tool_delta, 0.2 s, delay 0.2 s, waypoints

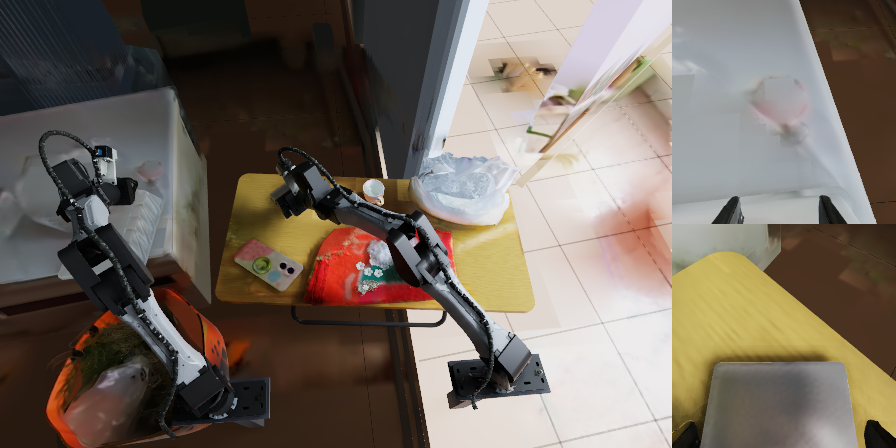R -147 947 666, -53 63 57, 73 0 68, 93. L -575 857 638, -2 64 77, 100 1 2, 44. Camera 968, -2 86 51, 100 2 0

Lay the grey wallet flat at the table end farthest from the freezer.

R498500501500499500467 L489500499498498500501
